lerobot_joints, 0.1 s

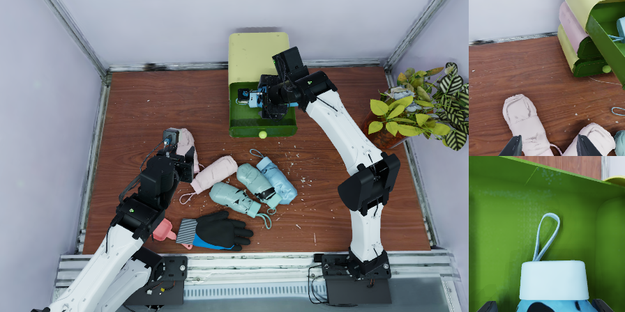R joints 26 126 127 -58 -13 -66, 475 -31 194, 36 43 -83, 91 1 41, 71. L joints -27 55 41 -17 -14 -7, 304 195 223, 86 -18 -48, -20 -98 0, 41. Camera 15 45 927, 35 1 -93, -1 -100 -2
{"right_j1.pos": 26.3, "right_j2.pos": 126.3, "right_j3.pos": 126.8, "right_j4.pos": -58.1, "right_j5.pos": -12.7, "right_j6.pos": -66.2, "right_grip.pos": 81, "left_j1.pos": -26.9, "left_j2.pos": 54.5, "left_j3.pos": 41.2, "left_j4.pos": -16.7, "left_j5.pos": -13.5, "left_j6.pos": -7.1, "left_grip.pos": 47}

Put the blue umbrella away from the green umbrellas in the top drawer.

{"right_j1.pos": 26.2, "right_j2.pos": 124.8, "right_j3.pos": 124.5, "right_j4.pos": -57.4, "right_j5.pos": -12.8, "right_j6.pos": -65.0, "right_grip.pos": 82, "left_j1.pos": -26.9, "left_j2.pos": 54.5, "left_j3.pos": 41.2, "left_j4.pos": -16.7, "left_j5.pos": -13.5, "left_j6.pos": -7.1, "left_grip.pos": 48}
